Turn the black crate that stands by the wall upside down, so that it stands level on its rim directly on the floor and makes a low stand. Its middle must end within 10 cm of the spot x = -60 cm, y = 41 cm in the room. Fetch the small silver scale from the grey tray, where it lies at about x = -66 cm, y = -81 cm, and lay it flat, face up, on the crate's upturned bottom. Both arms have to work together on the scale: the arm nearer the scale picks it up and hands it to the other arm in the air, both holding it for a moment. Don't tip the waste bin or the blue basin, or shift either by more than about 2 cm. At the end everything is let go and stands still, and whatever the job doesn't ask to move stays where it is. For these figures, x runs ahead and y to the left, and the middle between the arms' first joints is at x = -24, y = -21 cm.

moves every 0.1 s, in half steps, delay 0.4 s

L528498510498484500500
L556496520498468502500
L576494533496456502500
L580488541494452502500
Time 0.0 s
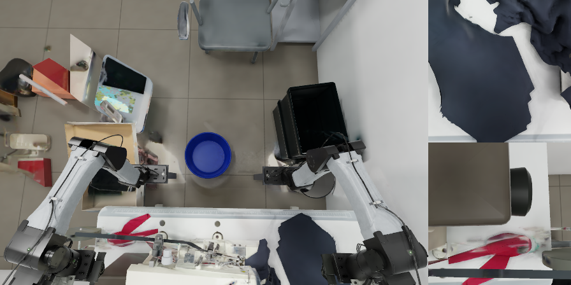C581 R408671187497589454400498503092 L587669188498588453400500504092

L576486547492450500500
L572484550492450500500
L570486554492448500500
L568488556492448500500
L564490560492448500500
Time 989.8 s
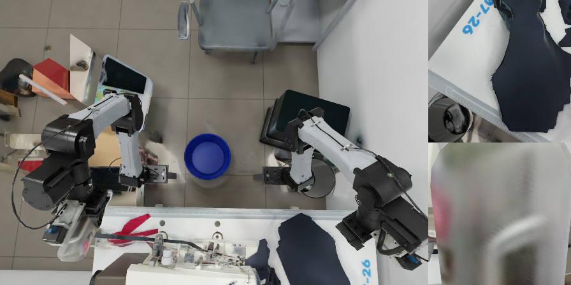C581 R418651221491563423400494506058 L601660215530579446412501452086

R560494480502446512500 L430514472510544502500
R560494482500446512500 L430514478510544500500
R558496482500448514500 L430514486508544498500
R558498482500450514500 L432514492508546496500
R560500484500450516500 L436518498508546492500
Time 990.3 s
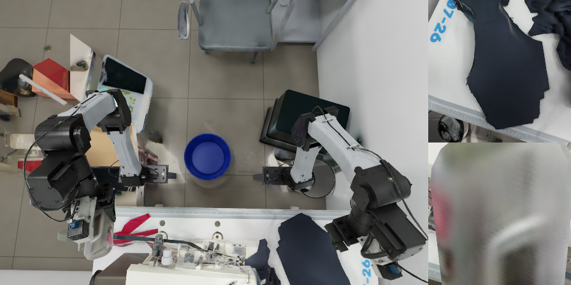C581 R428650221513562423405486472058 L590661210516579441403501475086

R558502482502452518500 L438520500508548490500
R554504480500456520500 L442520504508550488500
R554506478500458520500 L448518506504550486500
R546506476502468516500 L464514504504536488500
R548508476504470516500 L468514504502534488500
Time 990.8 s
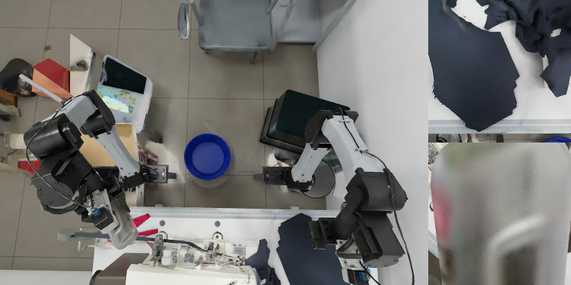C581 R439650224536562430423477440058 L577662208498581442400502506086

R552510478504468516500 L468510506500534488500
R554510480504468516500 L466512506500534490500
R544508476504478512500 L476508504500524492500
R540508474504482512500 L480506504498522492500
R540510476504484512500 L482506504498522494500
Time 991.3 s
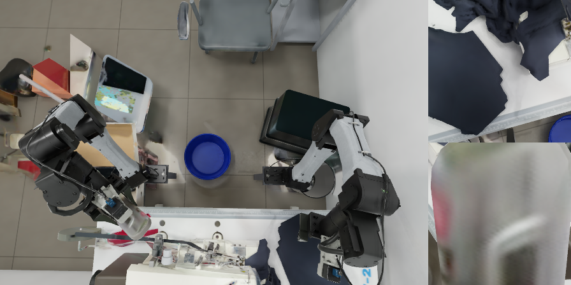C581 R444650226544563436439469427058 L569664208490583445405507529086

R544510476506480512500 L480508504498522492500
R544512478506480512500 L478508506500524492500
R546512478506480512500 L478506506500524492500
R544512480506482510500 L484506504500518494500
R540510480508486508500 L488504504500514496500
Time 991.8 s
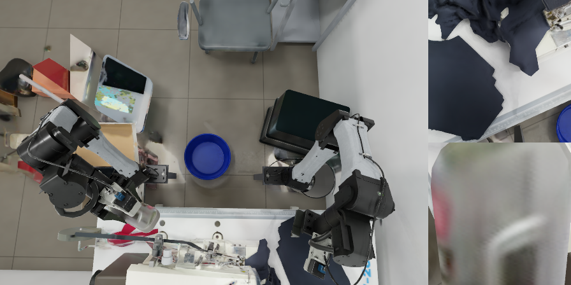C581 R448651228551564443454464419058 L565666209485584448411512544086

R538510478508492508500 L492504502500510496500
R536510476510494506500 L494504502500508496500
R534510474510496506500 L494504502500506498500
R530508474510500504500 L494504502
R528506478508498504500 L496504500
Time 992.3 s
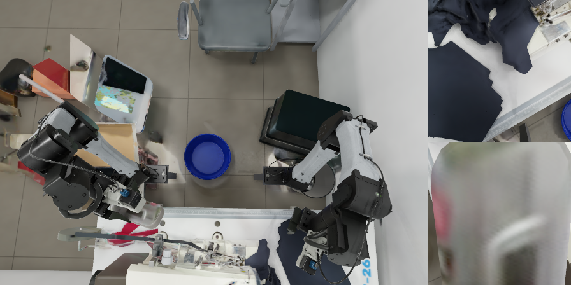C581 R450651228553565446462461416058 L562667210482584449416514552086

R520502486
R510498494
R504494500
R502494504
R500494502
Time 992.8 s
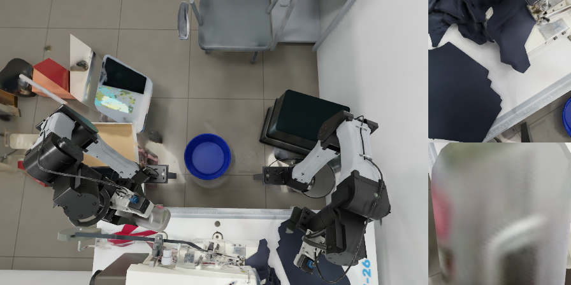C581 R454653226551569450466463414058 L562667210482584450417515554086

R500496500
R500496500
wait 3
R512504508498486504500
R526508516496470510500
R536514524494458516500
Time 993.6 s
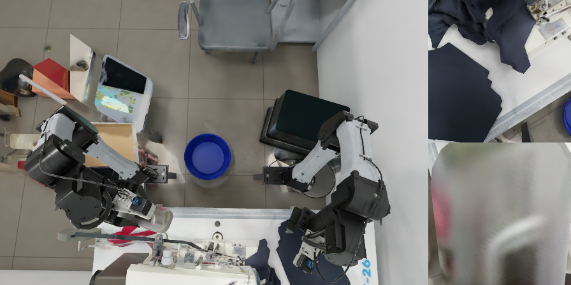C581 R455653226552569450466463413058 L562667210482584450418515555086

R542518526492452520500
R542520524490450520500
R540522524488450522500
R540526526488450522500
R544530528490448522500
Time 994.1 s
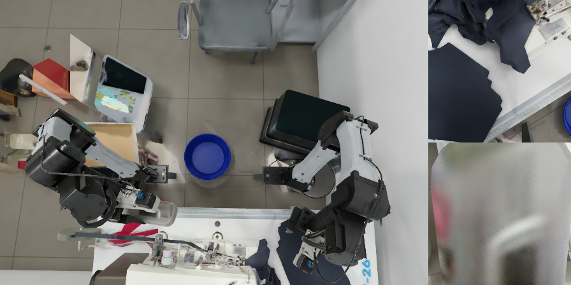C581 R459653229557570457480461410058 L562667210482584450418515555086

R544534526490448522500
R546538530490448522500
R548544534492446524500
R548550536492446526500
R550556536492446526500
